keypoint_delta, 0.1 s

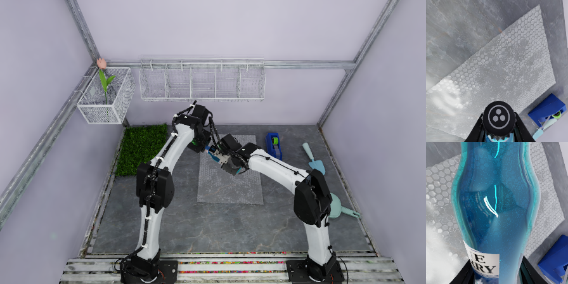R 90 795 519, -7 88 47, 51 -37 78, 50. L -32 744 576, 21 93 30, 52 -36 77, 28. Camera 901, 1 78 63, 100 -1 0

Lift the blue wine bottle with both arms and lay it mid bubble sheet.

R515489516545493514499523455 L508515516514505464546485506
